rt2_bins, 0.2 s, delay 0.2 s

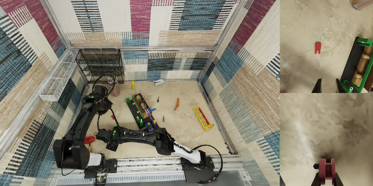R 127 241 35, 9 25 -96, 95 -30 1, 20. L 323 274 188, 39 -4 -92, 64 -70 30, 20. Camera -111 61 889, 62 -2 -78, -3 -100 0

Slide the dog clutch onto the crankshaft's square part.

0 128 126 137 128 128 128 255 128 128 128 128 128 128 200
